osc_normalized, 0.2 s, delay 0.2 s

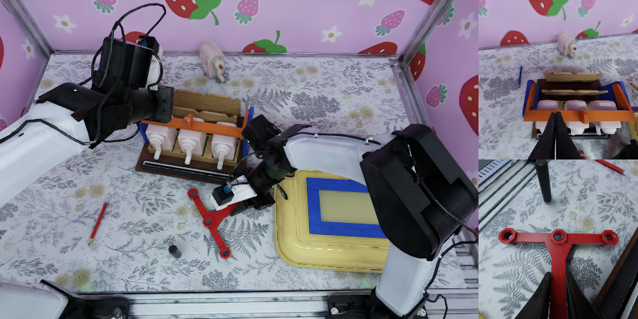R 225 -8 32, -33 59 -74, 87 49 1, 20. L 411 145 197, 69 -14 -71, -18 -98 2, 0. Camera 0 -3 696, 47 -3 -88, -2 -100 3

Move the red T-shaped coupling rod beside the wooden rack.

[-0.002, -0.002, -0.032, 0.002, -0.003, -0.001, 1.00, 0.000, 0.000, 0.000, 0.000, 0.000, 0.000, 1.00]
